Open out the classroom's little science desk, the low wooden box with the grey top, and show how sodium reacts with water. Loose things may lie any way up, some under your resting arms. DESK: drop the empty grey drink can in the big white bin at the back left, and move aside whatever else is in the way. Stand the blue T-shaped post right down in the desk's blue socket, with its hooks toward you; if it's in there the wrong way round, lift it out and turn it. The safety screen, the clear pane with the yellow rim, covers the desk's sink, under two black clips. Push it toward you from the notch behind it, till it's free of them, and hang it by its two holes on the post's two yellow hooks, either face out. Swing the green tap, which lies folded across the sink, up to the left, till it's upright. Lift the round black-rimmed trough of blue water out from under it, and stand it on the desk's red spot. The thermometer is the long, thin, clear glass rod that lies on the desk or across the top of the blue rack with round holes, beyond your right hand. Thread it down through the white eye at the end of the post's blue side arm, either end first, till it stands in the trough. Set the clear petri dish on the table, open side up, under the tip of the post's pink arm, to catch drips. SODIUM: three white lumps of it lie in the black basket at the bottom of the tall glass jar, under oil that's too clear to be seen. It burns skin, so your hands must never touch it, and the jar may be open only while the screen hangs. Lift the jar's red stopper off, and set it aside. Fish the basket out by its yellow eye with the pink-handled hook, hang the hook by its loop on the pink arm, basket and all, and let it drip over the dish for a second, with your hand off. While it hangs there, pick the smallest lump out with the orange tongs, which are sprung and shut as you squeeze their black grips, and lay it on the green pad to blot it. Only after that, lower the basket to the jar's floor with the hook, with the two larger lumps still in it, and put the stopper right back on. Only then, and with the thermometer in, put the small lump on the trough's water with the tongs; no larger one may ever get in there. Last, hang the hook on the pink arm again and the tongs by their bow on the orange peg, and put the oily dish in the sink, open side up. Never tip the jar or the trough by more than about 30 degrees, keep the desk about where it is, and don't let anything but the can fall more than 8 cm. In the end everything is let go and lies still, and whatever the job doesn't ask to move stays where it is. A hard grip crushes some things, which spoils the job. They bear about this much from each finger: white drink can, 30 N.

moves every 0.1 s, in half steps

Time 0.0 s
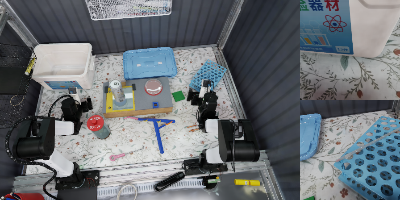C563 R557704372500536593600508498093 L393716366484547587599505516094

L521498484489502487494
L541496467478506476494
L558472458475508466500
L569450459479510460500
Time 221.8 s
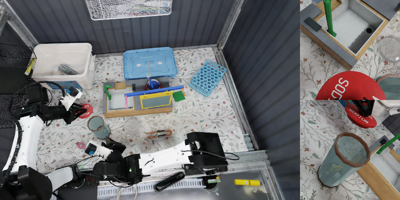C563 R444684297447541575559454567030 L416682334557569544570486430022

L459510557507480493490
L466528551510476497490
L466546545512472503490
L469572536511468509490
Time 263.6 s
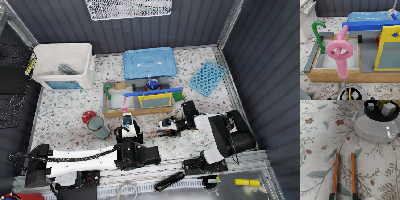C563 R504721318414549490487497599050 L469672315487538592599504512036

R482516497 L433480509482520503500
R480516494 L440482519484522503500
R480516494 L450492522486524505500
R483518489498500500500 L466494527490528505500
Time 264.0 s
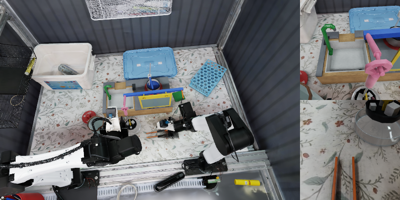C563 R501723317414550490487498599050 L458668318495545589600503504036

R485520487496498498500 L475492532492530505500
R491516487 L485486541498536502500
R495510492 L492482550502542500500
R496506494 L491478559506548498500
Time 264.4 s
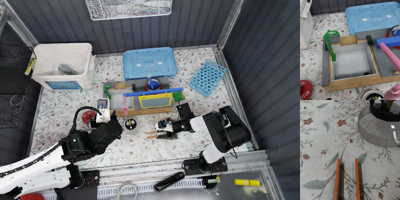C563 R500724316414550488486500599050 L450666325504548587600504494036

R498506494 L493472566510552497500
R498506494 L493468568514554495500
R499506492 L497468566515554493500
R498506494 L499466562517552493500
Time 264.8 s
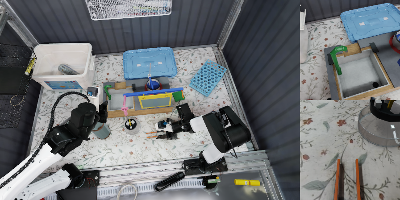C563 R500724316414550488486500599050 L441665336516549586598502480036

R500504496 L503464556517548491500
L510466545517542491500
R500500500500500500479 L511470535517532493500
R500500498500500500479 L510468529517522493500
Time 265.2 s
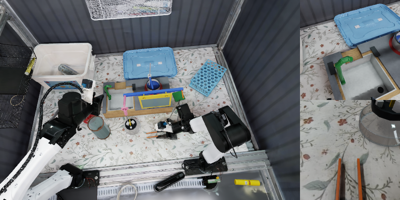C563 R500725316414550488486500599035 L437665343527549583595501469036

R500500498500500500489 L504462524517514493500
L500462524517510493500
L498460524519506493500
L498454524519504493500
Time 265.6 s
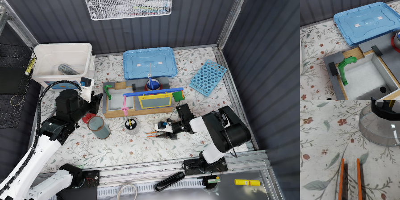C563 R500725316414550488486500599030 L435667345528550582595500468036

L498452522521504494500
L498452524521504494500
L496454524520504496500
L502454520518504495500
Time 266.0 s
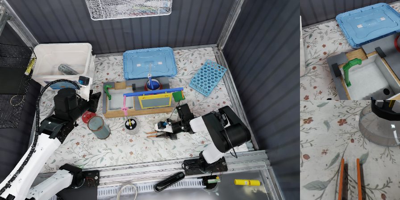C563 R500725316414550488486499599030 L433667347527550582595500469036

L507452517518504495500
L509452513521506494500
L509454511518506495500
L509456511518506495500
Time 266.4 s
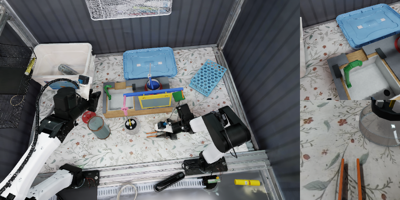C563 R500725316414550488486499599030 L433666348528550582595500468036

L507458511518504495500
L505460510518504495500
L503464508514502495500
L502474504510502497500
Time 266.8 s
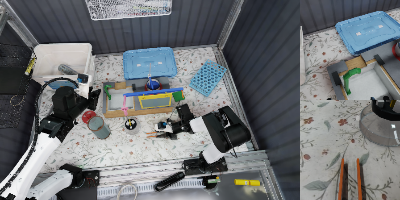C563 R500725315414550488486499599030 L434663349530544585594500467036

L502482502506500498500
L500490500
hold
hold
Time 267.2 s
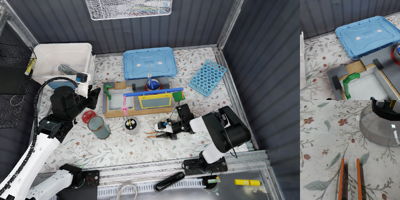C563 R500725315414550488486500599030 L434660349530542586594500467036

hold
L500504498
L498504498
hold
L498504500
L500504498
L500506498
L500506500
R502490496494502498500 L500504500
R507482493488502495500 L500504500
R500464500488510495500 L500504500
R493450513490516497500 L498504500
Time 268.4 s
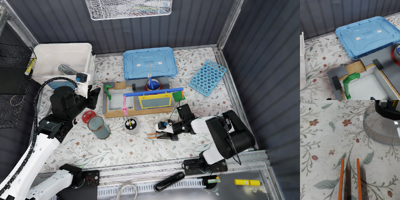C563 R501722314416552488488504599030 L434660349530542586594500467036

R484452525492526497500 L498504500
R478462528490536495500 L500504500
R476476524483544493500
R478482520479550492500
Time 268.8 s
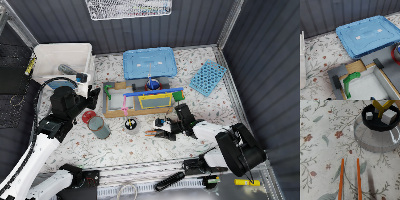C563 R498717314417555496502510599030 L434661349530542586594500467036

R478482522479556490500
R476480524481558490500
R476476524483560493500
R478478524483560493500
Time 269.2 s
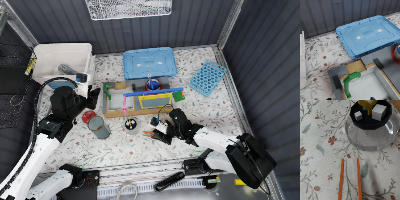C563 R495716312422562508525519595030 L434661349530542586594500467036

R478476524484560495500
R478474522484558495500
R476468524486556495500
R470458530488554497500
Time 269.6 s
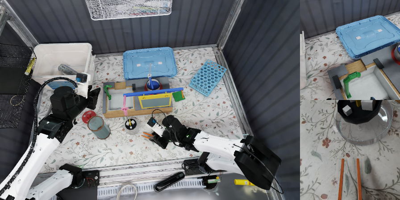C563 R493716309431570517547525585030 L434661349530542586594500467036

R465452531490554501500
R468452529492552501500
R470458524490550499500
R470460524490550499500
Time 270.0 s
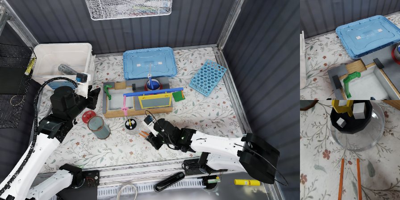C563 R489713309439575525563528572030 L434661349530542585594500467036

R468460522488550499500
R468462520488550499500
R468462518488550499500
R469462516490550499500
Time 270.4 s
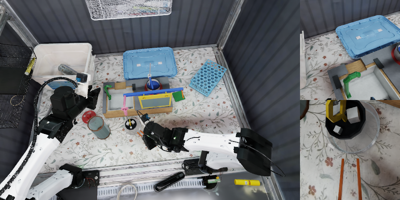C563 R486710308449581530578529556030 L434661349530542585594500467036

R471462516490550499500
R469464514490550499500
R469464514488550499500
R469464512488550499500
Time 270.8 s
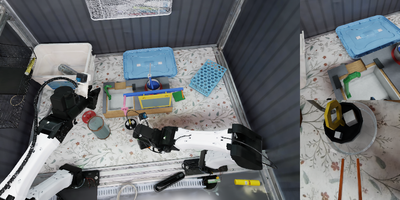C563 R482707307459585532588528537030 L434661349530542585594500467036

R471466510490548497500
R471466508490546497500
R473470508492542497500
R473472510492540497500
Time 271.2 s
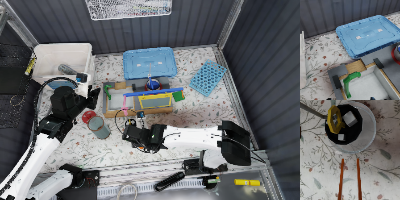C563 R478703305469589532595527517030 L434661349530542585594500467036

R475474512496532500500
R475478512500522502500
R477480514504516504500
R473478514505512506500
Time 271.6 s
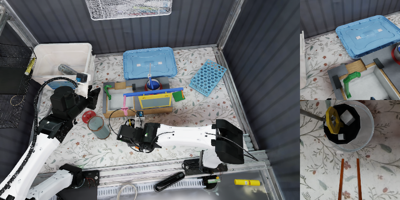C563 R476702305474591531597525507030 L434661349530542585594500467036

R469476516505510506500
R471478516507508507500
R475480516507506507500
R479484516507504507500
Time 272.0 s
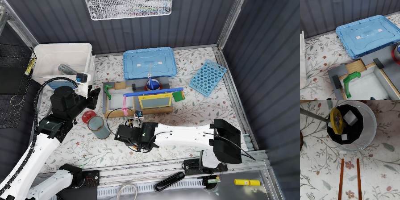C563 R475701305475591531597525505030 L434661349530542585594500467036

R479484516509504507500
R479484516509504507500
R479484516509504507500
R481484514507502507500
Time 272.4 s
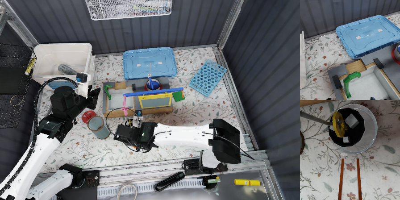C563 R474700306474591533597526505030 L434661349530542585594500467036

R485488511505502506500
R489492507
R492496503
R494498502
